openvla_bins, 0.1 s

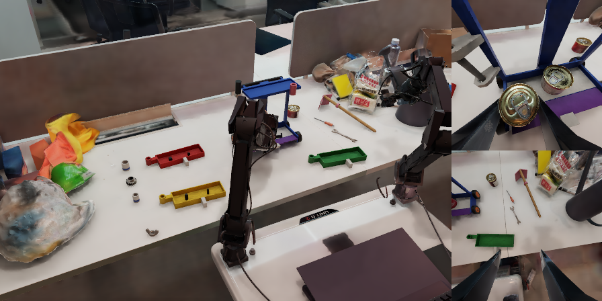R 564 -158 1386, -17 33 93, 96 -17 23, 62. L 103 -47 1503, -16 -9 98, 98 -11 15, 54. Camera 930, 0 -80 -60

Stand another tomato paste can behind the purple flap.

128 128 128 128 128 128 177 129 128 130 128 128 128 107
